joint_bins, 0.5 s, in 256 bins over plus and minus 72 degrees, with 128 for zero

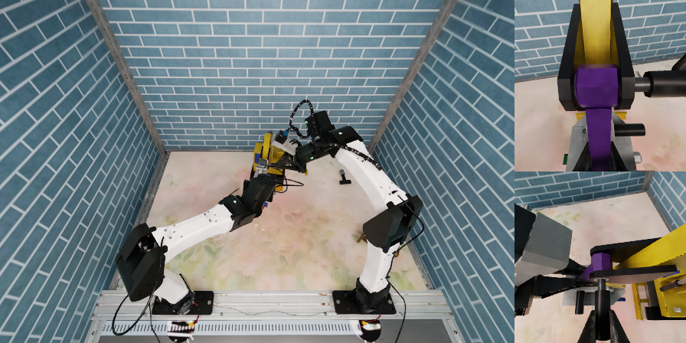R joints 24 110 120 -66 -40 -43, 372 -22 310, 12 76 -64, 98 -18 -3, 13. L joints -49 86 63 -8 -35 -17, 355 39 248, 90 -17 -41, -19 -98 -1, 14. Camera -130 62 874, 64 -1 -77, 0 -100 1

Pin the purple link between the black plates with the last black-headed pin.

129 129 129 129 129 129 0 128 128 128 128 128 128 0
